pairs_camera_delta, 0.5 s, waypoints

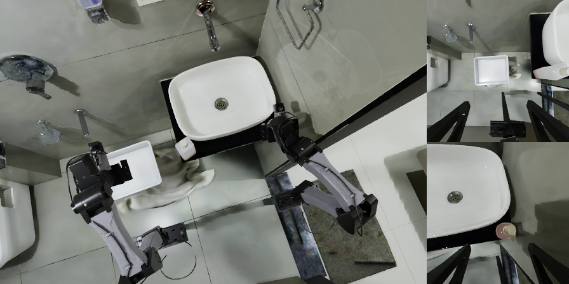R 249 -75 1037, -3 -48 88, 98 -18 -6, 92. L -342 92 876, -15 -22 96, 96 -27 9, 92. Camera 1193, 0 -26 -97

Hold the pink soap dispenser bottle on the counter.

R: position x=+25 y=+4 z=+31 rotation rx=+19.7 ry=-2.6 rz=+12.7
